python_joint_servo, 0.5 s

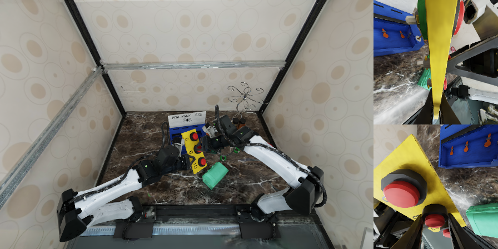R joints 38 81 77 -48 -27 40, 240 -19 255, 13 69 -71, 17 -72 -67, 44. L joints -55 60 47 -18 1 -52, 195 18 238, 48 -71 -52, -28 -69 67, 8. Camera -135 40 883, 65 1 -76, 0 -100 -1
right.servo_j([0.660, 1.419, 1.341, -0.846, -0.479, 0.701])
right.gripper.move(0.044)
left.servo_j([-0.966, 1.046, 0.814, -0.313, 0.013, -0.904])
left.gripper.move(0.008)

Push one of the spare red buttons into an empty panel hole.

right.servo_j([0.660, 1.406, 1.347, -0.868, -0.476, 0.704])
right.gripper.move(0.081)
left.servo_j([-0.963, 1.041, 0.808, -0.298, 0.032, -0.896])
left.gripper.move(0.000)
